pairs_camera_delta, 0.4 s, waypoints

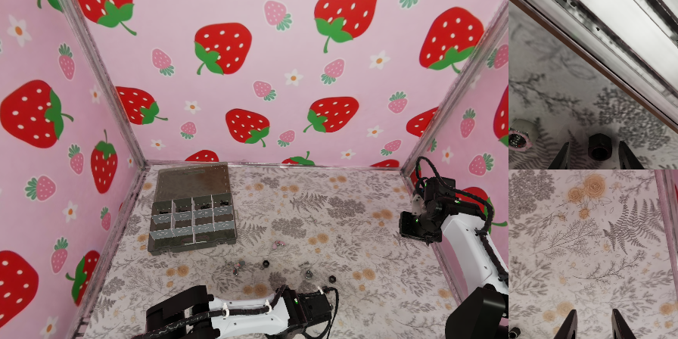R 461 188 809, 10 40 91, 96 20 -19, 31. L 83 461 750, 4 67 74, -80 46 -38, 43. Camera 890, 0 -67 -75

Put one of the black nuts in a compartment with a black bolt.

R: position x=+0 y=+0 z=+0 rotation rx=+0.1 ry=+0.0 rz=+0.0 | L: position x=-2 y=+5 z=+7 rotation rx=+0.6 ry=-1.9 rz=+1.0 grip=+1
